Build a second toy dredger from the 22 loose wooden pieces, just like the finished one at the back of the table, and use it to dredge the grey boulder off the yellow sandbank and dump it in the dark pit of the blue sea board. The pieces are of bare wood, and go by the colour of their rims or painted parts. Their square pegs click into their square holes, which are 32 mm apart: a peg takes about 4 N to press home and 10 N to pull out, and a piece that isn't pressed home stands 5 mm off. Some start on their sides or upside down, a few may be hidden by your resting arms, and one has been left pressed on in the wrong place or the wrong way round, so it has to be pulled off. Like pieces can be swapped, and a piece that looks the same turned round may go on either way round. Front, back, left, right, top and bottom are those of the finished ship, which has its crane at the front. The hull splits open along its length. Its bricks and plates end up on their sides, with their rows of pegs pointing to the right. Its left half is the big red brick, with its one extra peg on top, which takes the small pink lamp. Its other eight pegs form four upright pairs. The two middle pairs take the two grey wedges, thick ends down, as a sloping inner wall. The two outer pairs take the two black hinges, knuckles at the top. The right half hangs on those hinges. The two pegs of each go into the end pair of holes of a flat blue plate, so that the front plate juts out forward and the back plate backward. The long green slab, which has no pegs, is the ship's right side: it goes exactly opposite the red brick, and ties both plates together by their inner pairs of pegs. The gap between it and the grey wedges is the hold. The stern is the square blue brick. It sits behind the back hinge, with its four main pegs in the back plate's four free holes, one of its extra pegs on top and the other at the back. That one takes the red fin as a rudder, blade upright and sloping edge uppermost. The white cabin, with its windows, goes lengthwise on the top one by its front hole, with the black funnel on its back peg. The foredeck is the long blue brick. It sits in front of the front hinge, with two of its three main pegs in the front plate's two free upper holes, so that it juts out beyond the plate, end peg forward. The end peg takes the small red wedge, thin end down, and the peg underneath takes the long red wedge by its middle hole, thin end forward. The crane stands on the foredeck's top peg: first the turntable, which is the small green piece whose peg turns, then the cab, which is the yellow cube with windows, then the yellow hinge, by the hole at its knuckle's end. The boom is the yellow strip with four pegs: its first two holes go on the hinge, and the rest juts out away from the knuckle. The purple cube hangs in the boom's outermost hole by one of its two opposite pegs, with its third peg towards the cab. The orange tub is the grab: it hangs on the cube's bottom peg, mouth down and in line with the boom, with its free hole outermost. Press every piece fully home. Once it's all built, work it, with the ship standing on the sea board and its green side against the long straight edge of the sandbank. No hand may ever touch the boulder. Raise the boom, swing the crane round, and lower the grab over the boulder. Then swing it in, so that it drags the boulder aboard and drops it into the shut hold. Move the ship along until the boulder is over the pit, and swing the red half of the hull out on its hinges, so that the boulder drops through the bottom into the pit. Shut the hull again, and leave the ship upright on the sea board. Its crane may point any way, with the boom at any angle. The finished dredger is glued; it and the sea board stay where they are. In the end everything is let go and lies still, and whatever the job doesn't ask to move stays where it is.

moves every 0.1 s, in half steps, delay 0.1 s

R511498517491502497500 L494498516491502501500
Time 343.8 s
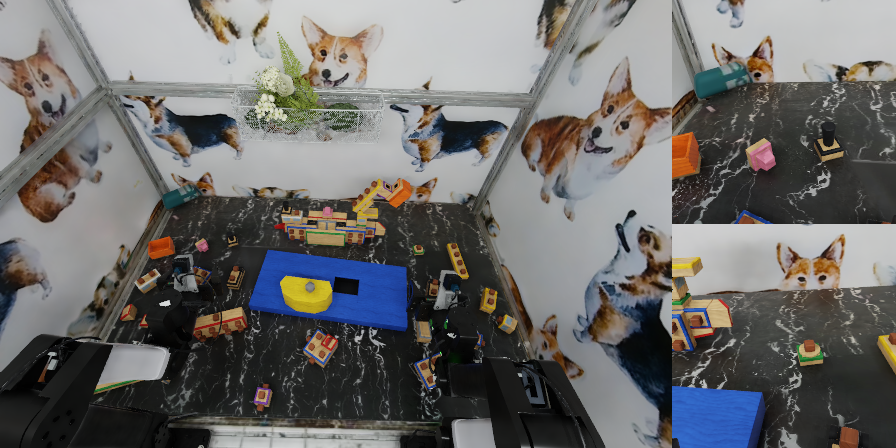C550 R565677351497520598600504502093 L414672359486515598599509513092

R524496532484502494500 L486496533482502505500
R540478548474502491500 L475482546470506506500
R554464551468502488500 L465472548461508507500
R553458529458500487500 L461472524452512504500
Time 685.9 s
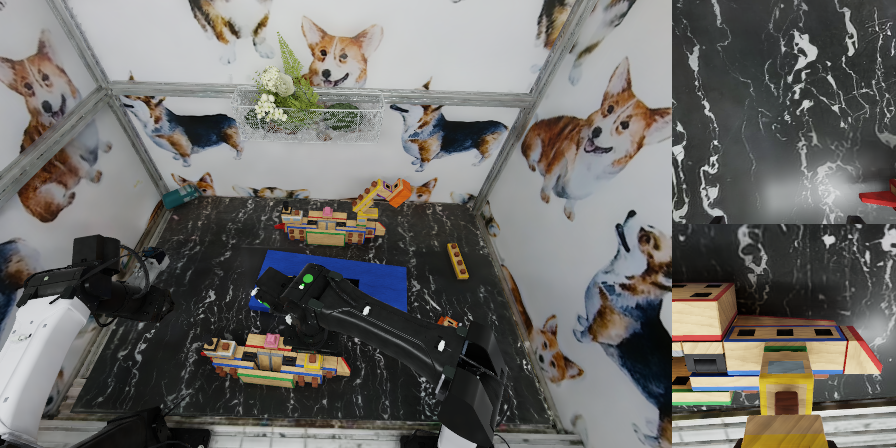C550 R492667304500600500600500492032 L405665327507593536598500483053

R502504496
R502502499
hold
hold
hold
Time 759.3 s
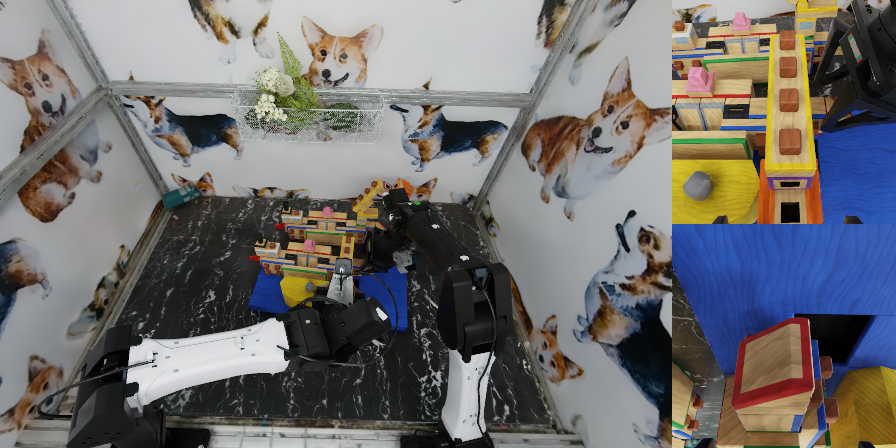C550 R520676367450586506491502400063 L508652332512550586599500487050

R492544503
R494544502
R494548499
R495552496493500497500
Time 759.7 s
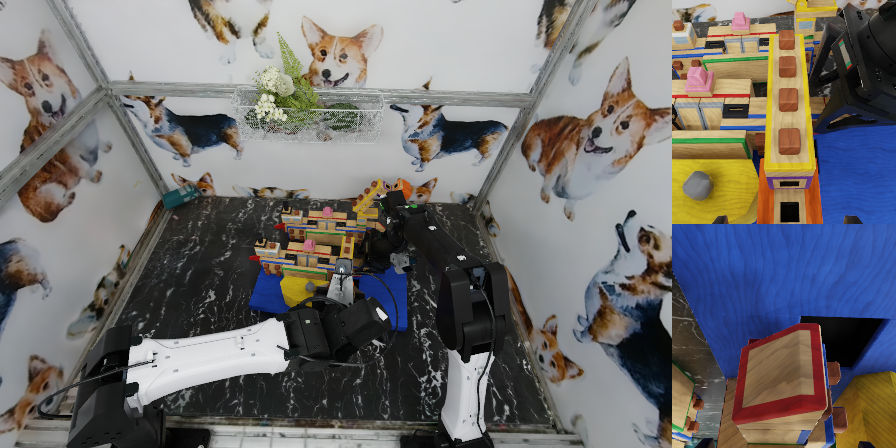C550 R519678368449586508491504400063 L508653332512551586599500487050

R493552497493500497500
R496546498495500496500
R499538498495500496500
R501534497495502496500
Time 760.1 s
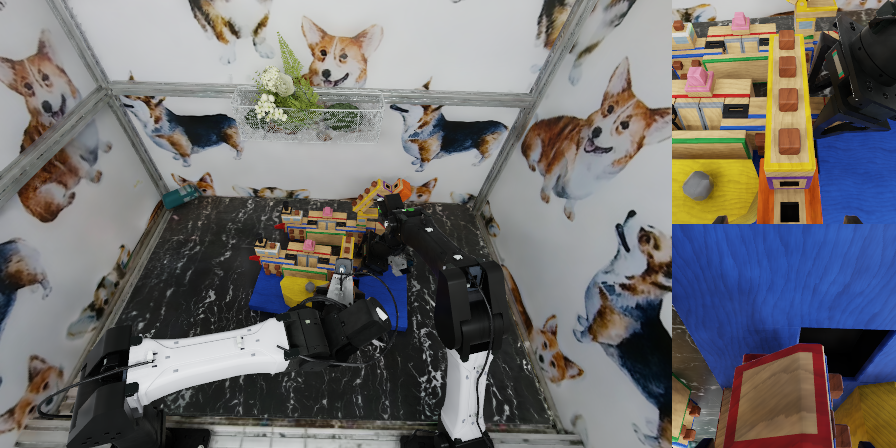C550 R518681368449586508491504400063 L508653332512551586599500487050

R502532496492502496500
R502534496492502496500
R502532496492500496500
R502528496495500496500
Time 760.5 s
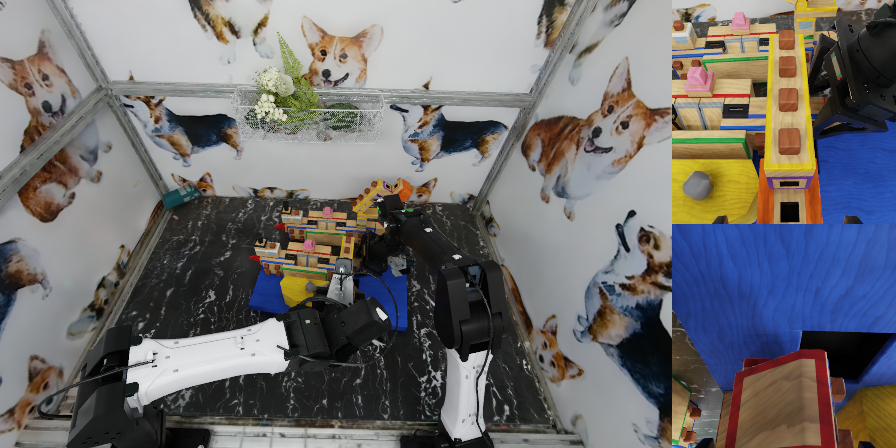C550 R518682368450586507491503400063 L508653332512551586599500487050

R502518496
R502508499
R501500502
hold
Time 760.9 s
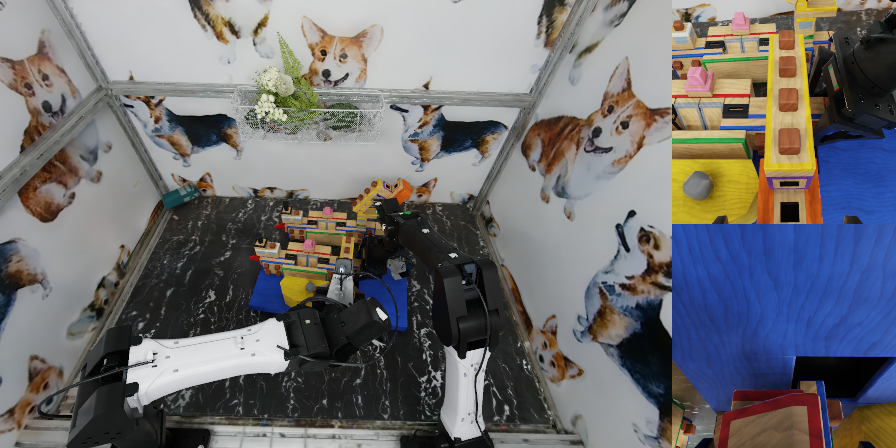C550 R518685367451587505491501400063 L508653332512551586599500487050

R500500500500500500460
R500500500500500500460
R500500500500500500460
R499498498500500500460
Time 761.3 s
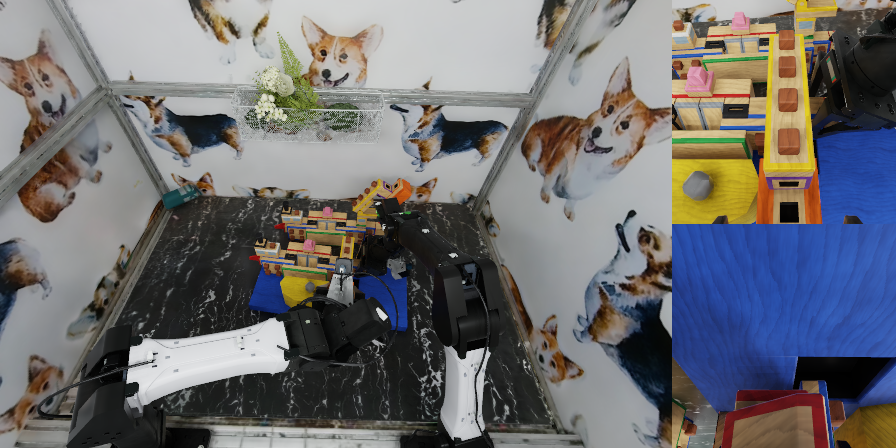C550 R518685367451587506491501400043 L508653332512551586599500487050

R499500498498500501460
R500500500500500500460
R491494480497496502490
R484492465495492503490
R480488453493488504490
R476486446494486506490
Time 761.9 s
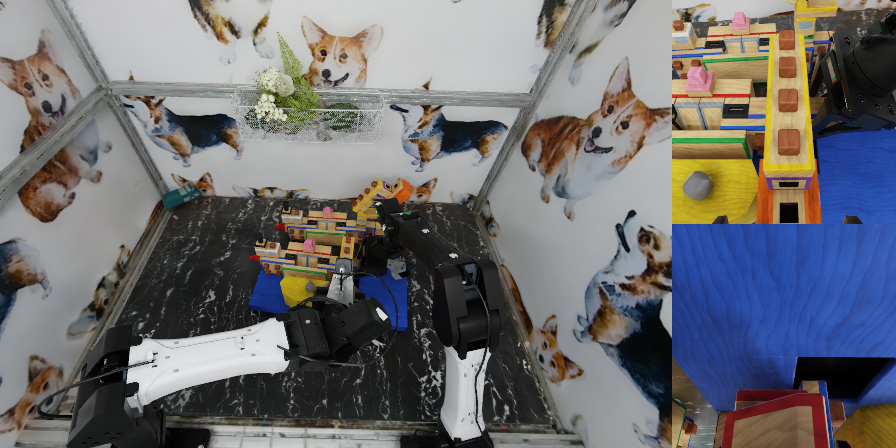C550 R518685367451587506490502400043 L508653332512551586599500487050

R474484443493484507490
R472486437492484506490
R473486431489486505490
R475486430489486505490
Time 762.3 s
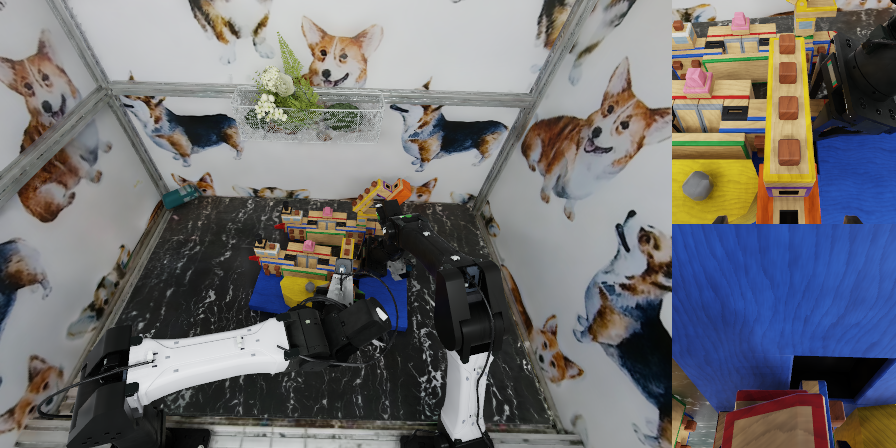C550 R518685366451587508491504401043 L508653332512550586599500487050

R476488429487486506490
R477488431487486506490
R477488431487488506490
R478488435486488507490
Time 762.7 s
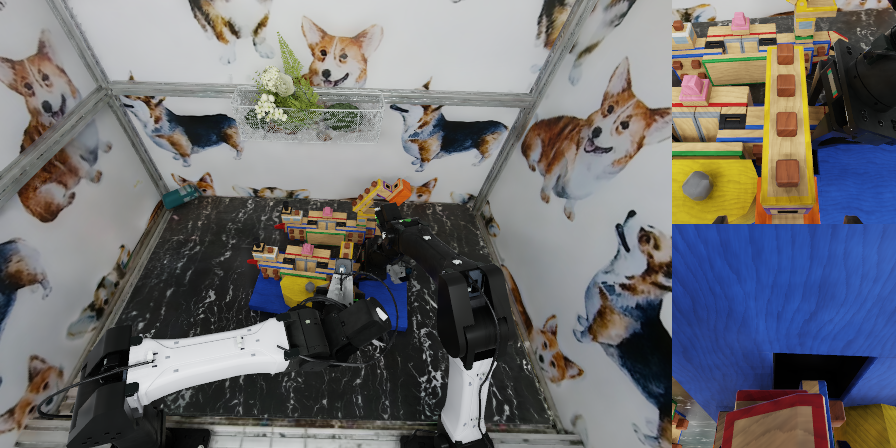C550 R517685363451587509491505401043 L508653332512550586599500487050

R479488440484488506490
R480488446484486506490
R479488447486486507490
R479488447486486507490
R479488447486486507490
R479488447486486507490
R480488446486486507490
R480486446480486506490
R480486446474486508490
R479486447474486508490
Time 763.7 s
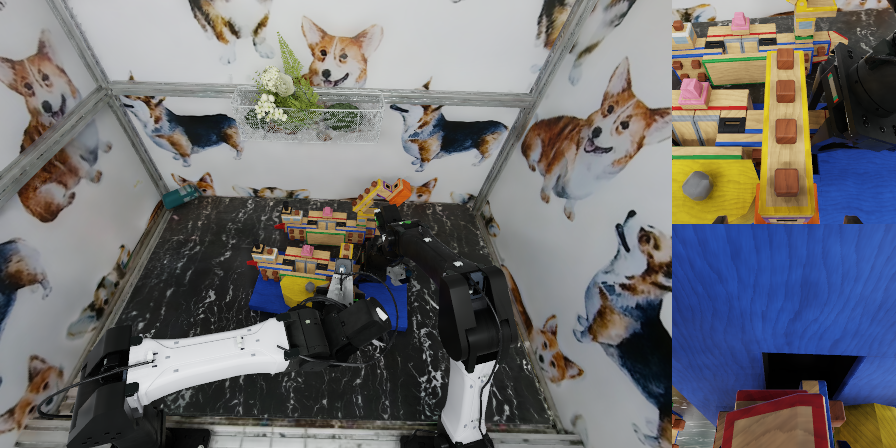C550 R517685362451587508490504401043 L508653332512550586599500487050

R480484449478484510490
R478484450482484510490
R478484450482486510490
R478484450482484510490
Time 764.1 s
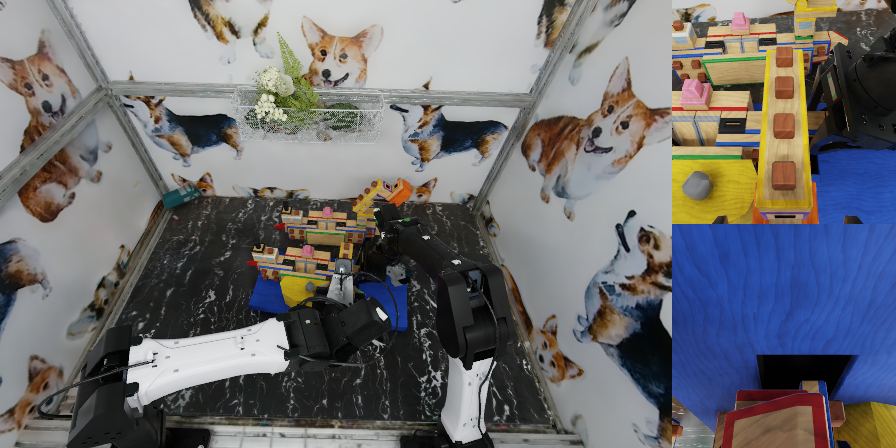C550 R517685362452587506490501401043 L508653332512550586599500487050

R478484450482484510490
R480484449482486510490
R480486449482486510490
R481486450482488510490
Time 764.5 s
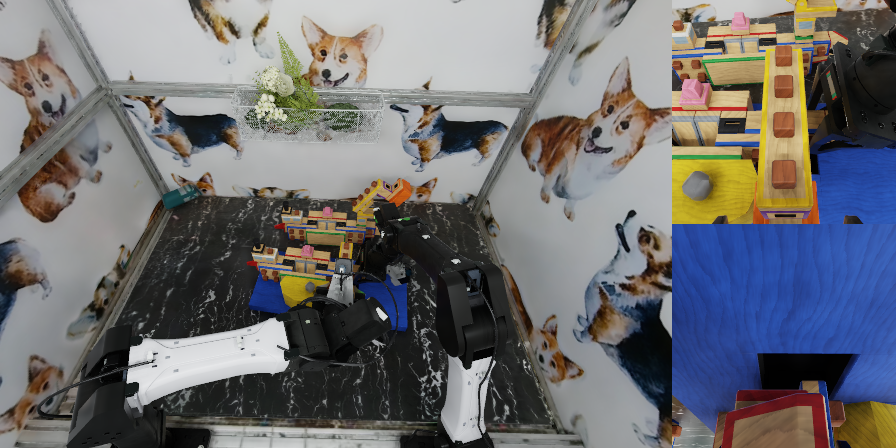C550 R517685362452588505490501400043 L508653332512550586599500487050

R486498444480488506490 L501518516
R490508439476490504490 L504534531499498498500
R490508439475490502490 L503536529
R490508439476490504490 L498546533
R490508439476490504490 L494544531
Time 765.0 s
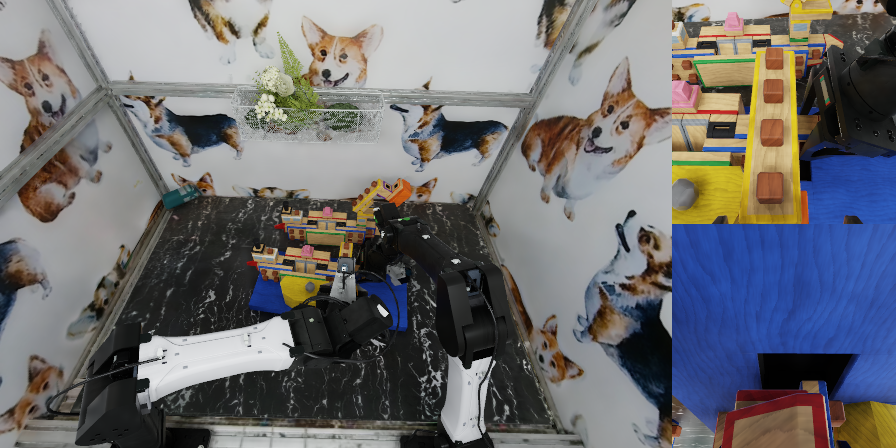C550 R517685362452588505491501400043 L510655335513550586599497487050

R490508439476490504490 L496540529
R490508439476490504490 L495538528
R490508439476490504490 L496530519
R490508439476490504490 L494528516
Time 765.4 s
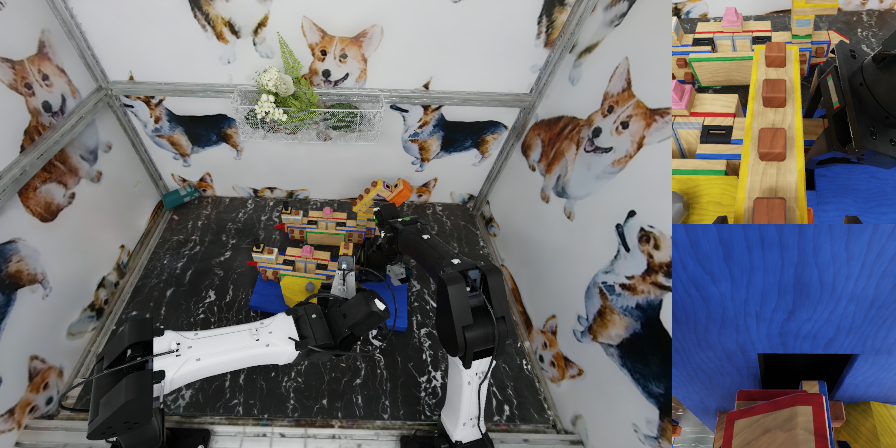C550 R517685362452588505491501400043 L510659339512550586599497487050

R490508439476490504490 L493528514
R490508439476490504490 L492530517
R490508439476490504490 L491534518499498506500
R490508439476490504490 L491534518499498506500
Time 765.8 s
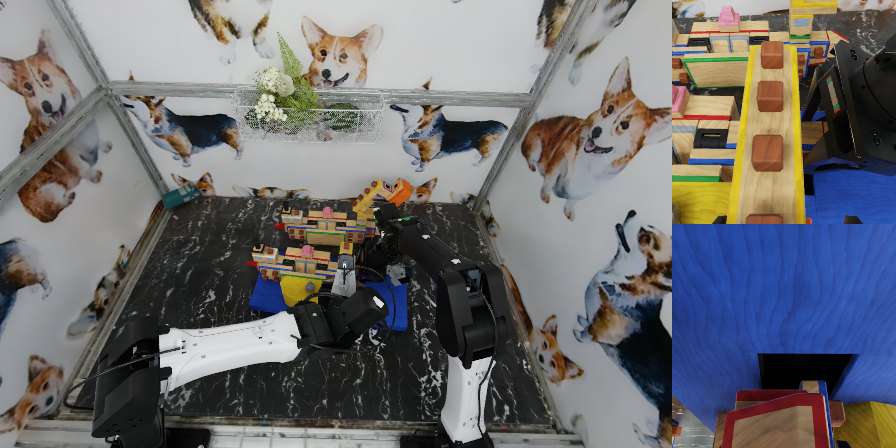C550 R517685362452588505491501400043 L511660340513550586599496487050

R490508439476490504490 L490528514
R490508439476490504490 L490522509
R490508439476490504490 L488518508
R490508439476490504490 L487516506
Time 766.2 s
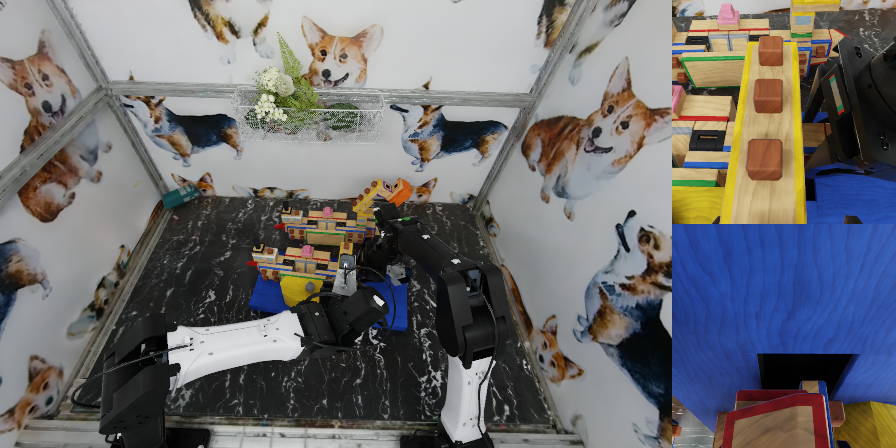C550 R517685362452588505491501400043 L511662342513549586599497487050

R490508439476490504490 L487518506
R490508439476490504490 L487518506496500505500
R490508439476490504490 L489516505
R490508439476490504490 L494508502
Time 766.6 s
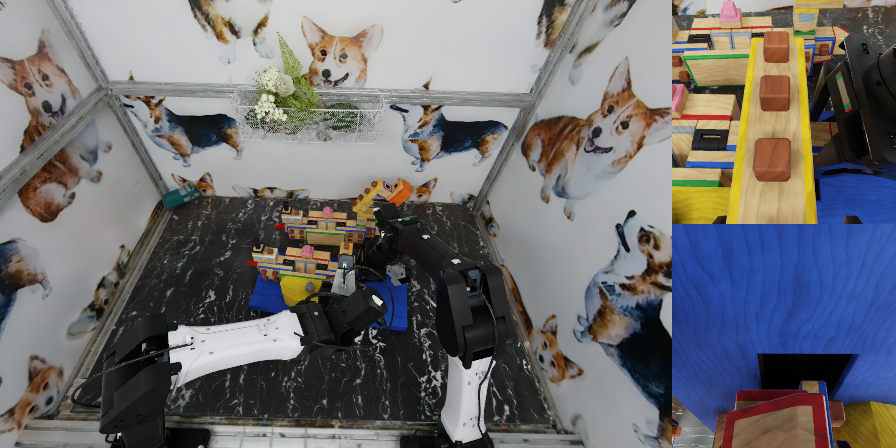C550 R517685362452588505491501400043 L510663342512550586599498488050

R490508439476490504490 L497506499
R490508439476490504490
R490508439476490504490
R490508439476490504490
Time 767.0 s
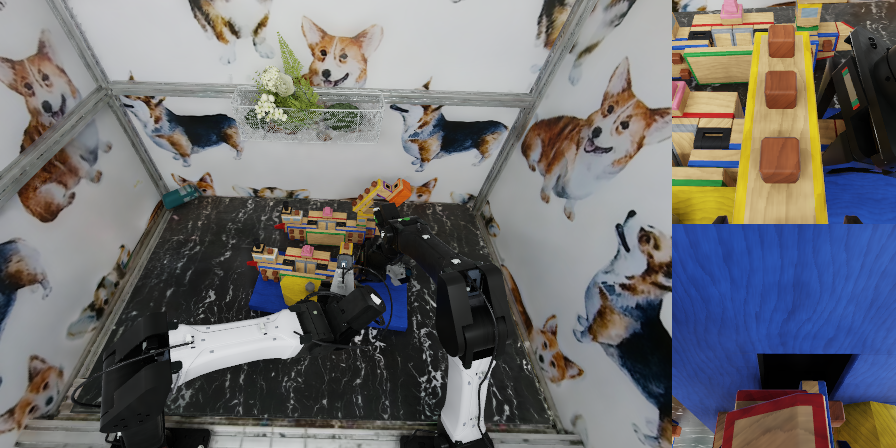C550 R517685362452588505491501400043 L510664343512551585599498487050

R490508439476490504490 L500500500501500502460
R490508439476490504490 L500500500501500502460
R490508439476490504490 L500500500500500500468
R490508439476490504490 L500500500500500500469
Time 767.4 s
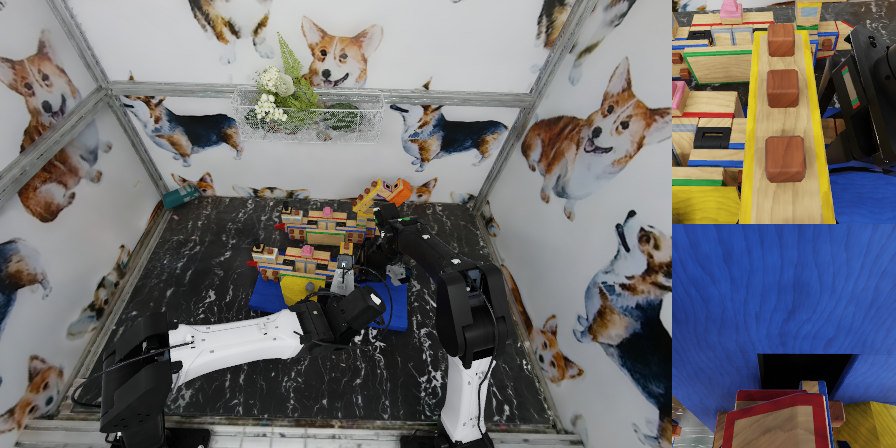C550 R517685362452588505491501400043 L510664342512551585599499487031

R490508439476490504490 L500500500500500500469
R490508439476490504490
R490508439476490504490
R490508439476490504490
R490508439476490504490
R490508439476490504490
R490508439476490504490
R490508439476490504490
R490508439476490504490
R490508439476490504490
R490508439476490504490 L496486501485508503490
R490508439476490504490 L489474502467516505490
R490508439476490504490 L480456506446530513490
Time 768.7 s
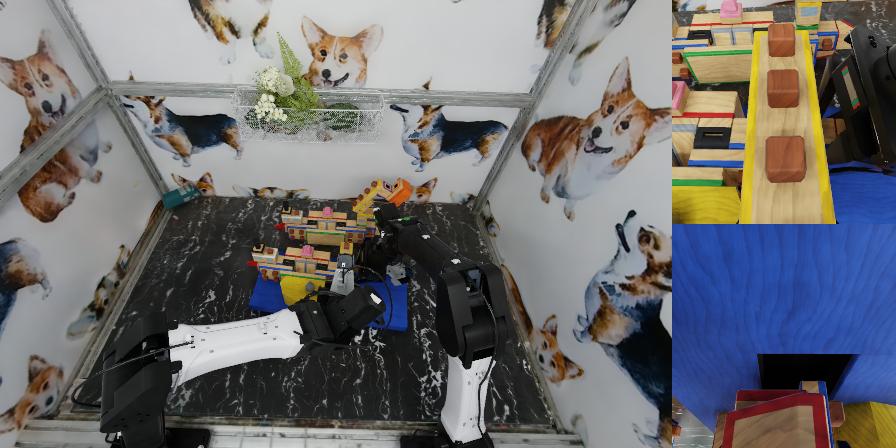C550 R517685362452588505491501400043 L510664343512553584599499486031

R490508439476490504490 L472444509429542516490
R490508439476490504490 L456456513444570516490
R490508439476490504490 L443474519464592515490
R490508439476490504490 L443488526487600509490
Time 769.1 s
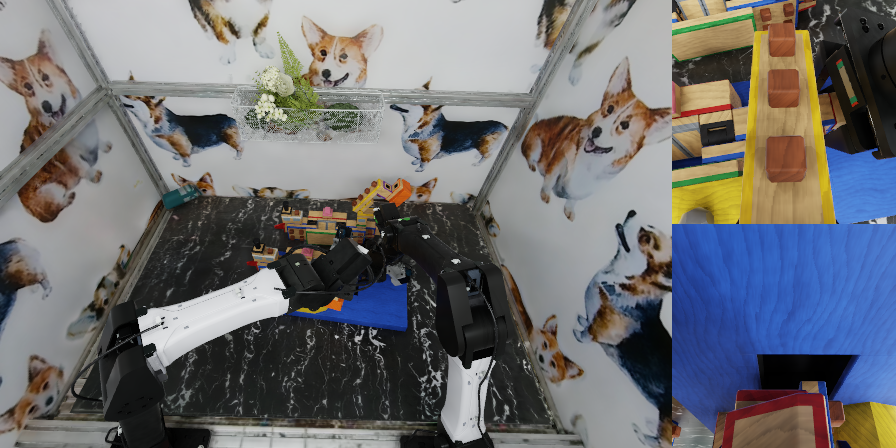C550 R517685362452587505491501400043 L505657345524576561594499465031

R490508439476490504490 L450496529498600508490
R490506439476490504490 L464498525503580508490
R490506439476490504490 L475500520507564507490
R490508439476490504490 L485500510506540506490
